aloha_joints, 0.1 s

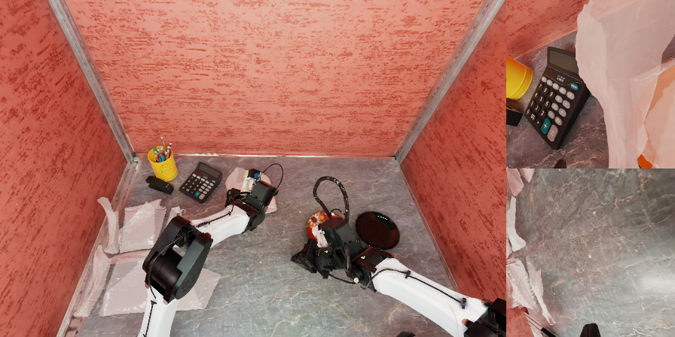R joints 33 76 40 -14 -24 65, 251 -70 98, 27 64 -72, -30 -66 -69, 0. L joints -35 121 83 -14 -49 -5, 482 118 95, 77 37 -52, 6 -85 -53, 38. Camera -64 66 870, 65 -1 -76, 0 -100 2
[-0.614, 2.112, 1.452, -0.242, -0.848, -0.095, 0.40, 0.567, 1.334, 0.704, -0.251, -0.425, 1.139, 0.00]

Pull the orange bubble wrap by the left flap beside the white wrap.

[-0.602, 2.110, 1.448, -0.223, -0.817, -0.080, 0.00, 0.567, 1.334, 0.704, -0.251, -0.425, 1.139, 0.00]
